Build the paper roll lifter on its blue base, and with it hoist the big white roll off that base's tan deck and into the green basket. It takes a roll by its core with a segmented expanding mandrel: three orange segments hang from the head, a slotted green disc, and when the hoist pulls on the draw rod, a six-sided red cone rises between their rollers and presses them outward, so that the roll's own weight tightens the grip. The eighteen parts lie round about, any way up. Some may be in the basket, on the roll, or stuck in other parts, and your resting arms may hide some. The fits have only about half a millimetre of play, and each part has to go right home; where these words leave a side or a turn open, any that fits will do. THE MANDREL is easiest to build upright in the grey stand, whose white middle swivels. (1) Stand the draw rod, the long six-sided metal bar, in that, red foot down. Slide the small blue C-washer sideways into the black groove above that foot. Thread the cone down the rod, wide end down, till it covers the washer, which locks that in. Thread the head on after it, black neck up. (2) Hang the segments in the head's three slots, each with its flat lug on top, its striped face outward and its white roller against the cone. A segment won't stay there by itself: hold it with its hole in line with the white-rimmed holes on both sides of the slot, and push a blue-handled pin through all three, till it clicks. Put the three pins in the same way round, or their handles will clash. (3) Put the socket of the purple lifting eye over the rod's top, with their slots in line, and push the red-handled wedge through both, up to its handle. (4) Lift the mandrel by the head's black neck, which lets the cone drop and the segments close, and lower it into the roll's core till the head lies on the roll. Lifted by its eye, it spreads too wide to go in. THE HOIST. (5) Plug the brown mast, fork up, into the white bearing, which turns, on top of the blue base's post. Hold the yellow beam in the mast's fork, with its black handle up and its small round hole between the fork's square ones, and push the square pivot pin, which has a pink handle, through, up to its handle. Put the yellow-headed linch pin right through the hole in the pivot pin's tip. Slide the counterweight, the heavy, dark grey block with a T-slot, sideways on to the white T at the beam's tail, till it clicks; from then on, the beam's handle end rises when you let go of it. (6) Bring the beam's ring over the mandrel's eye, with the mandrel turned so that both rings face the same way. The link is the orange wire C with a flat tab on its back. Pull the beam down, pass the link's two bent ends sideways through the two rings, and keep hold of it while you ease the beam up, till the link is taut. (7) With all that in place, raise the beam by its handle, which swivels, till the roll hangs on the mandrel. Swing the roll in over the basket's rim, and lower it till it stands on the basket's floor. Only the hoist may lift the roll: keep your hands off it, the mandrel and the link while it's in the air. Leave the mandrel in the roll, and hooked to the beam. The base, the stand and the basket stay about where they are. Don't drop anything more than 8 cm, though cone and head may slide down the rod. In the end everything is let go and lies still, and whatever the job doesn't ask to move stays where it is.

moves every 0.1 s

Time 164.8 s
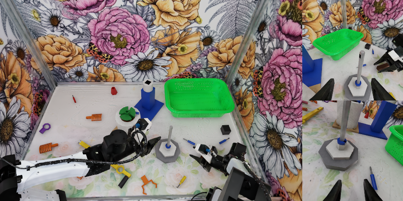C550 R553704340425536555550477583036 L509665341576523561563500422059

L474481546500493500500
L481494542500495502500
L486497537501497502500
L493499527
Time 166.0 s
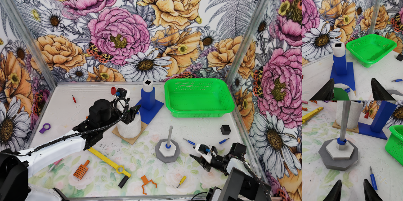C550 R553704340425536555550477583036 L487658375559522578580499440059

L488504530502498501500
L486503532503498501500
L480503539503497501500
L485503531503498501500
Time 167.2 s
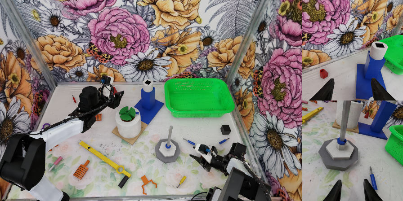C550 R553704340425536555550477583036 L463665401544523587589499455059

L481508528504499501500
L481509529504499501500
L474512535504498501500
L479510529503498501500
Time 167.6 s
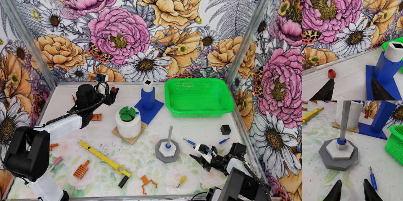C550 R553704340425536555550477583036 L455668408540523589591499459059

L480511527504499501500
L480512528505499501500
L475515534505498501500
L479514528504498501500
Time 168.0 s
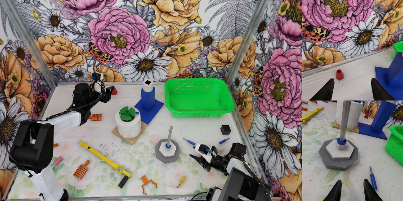C550 R553704340425536555550477583036 L448672416536522591593500464059

L481517527504498501500
L484519527505499501500
L481524533505498501500
L483522526504499501500
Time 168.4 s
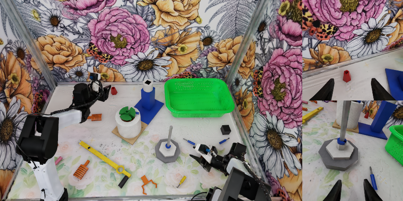C550 R553704340425536555550477583036 L442679423532520593595500468059

L488527523503499502500
L495529522504500502500
L497536526503500502500
L497532520
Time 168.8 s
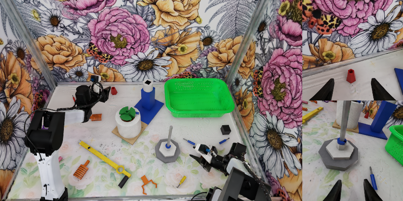C550 R553704340425536555550477583036 L440688428530521593595500469059

L500535516501501502500
L503534515502502502500
L506539517501502502500
L506536513500502502500
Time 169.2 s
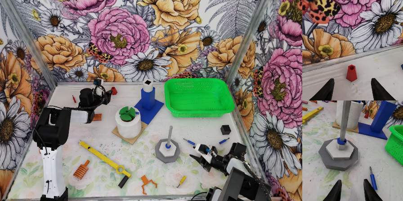C550 R553704340425536555550477583036 L440698432530522593595499469059

L504535510498502502500
L504530508498502502500
L504528509498502502500
L504531507497502502500
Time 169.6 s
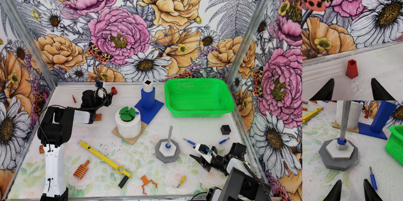C550 R553704340425536555550477583036 L441704434530525592595499469059

L504532505497502502500
L504530503497502502500
L504524505498502502500
L504518508
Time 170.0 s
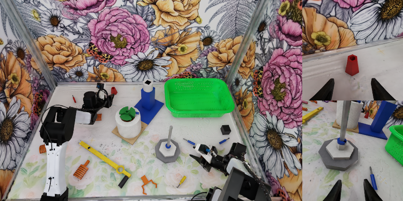C550 R553704340425536555550477583036 L441708435530527591595498469059

L505514510501502502500
L505515510
L505518509500502502500
L504520506
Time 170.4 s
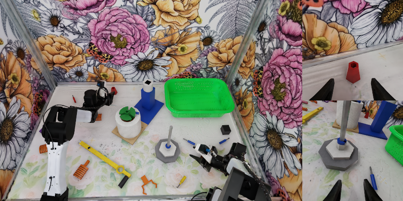C550 R553704340425536555550477583036 L441707438530524592595499469059

L503520503498502502500
L503520501498502502500
L503519501498502502500
L503519501498502502500
L503519501498502502500
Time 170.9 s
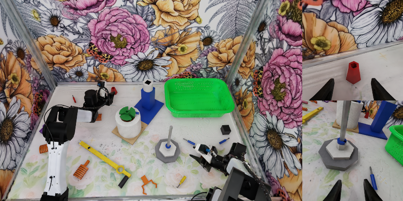C550 R553704340425536555550477583036 L441708439530524592595499469059

L503517500498502502500
L503511499
L502502500
L502498501
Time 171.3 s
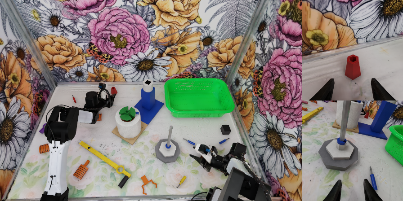C550 R553704340425536555550477583036 L442712438531527591595500468059

L502497501
L501499500
hold
hold
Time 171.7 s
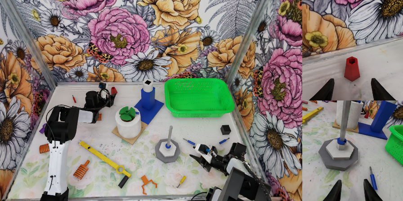C550 R553704340425536555550477583036 L442712439532526591594501467059

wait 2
L500511505497499500500
L501520510494498500500
L502520509494498500500
L503517511495498500500
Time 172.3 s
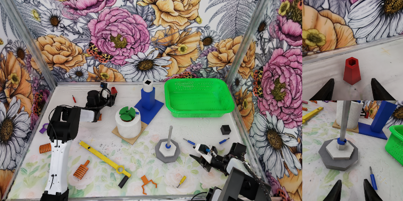C550 R553704340425536555550477583036 L443715441532528590594500466059

L503511513497498500500
L502504516
L500503511
L499503509499498500500
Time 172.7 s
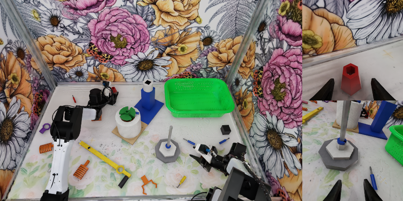C550 R553704340425536555550477583036 L445715446533528590594500466059

L499504508
L500504509500498500500
L501504508
L501502508500498499500
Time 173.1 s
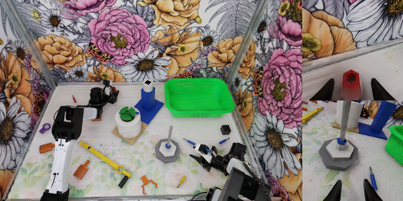C550 R553704340425536555550477583036 L446715448533526591594501466059

L500501507501498499500
L498501505
L497502503
L497501503
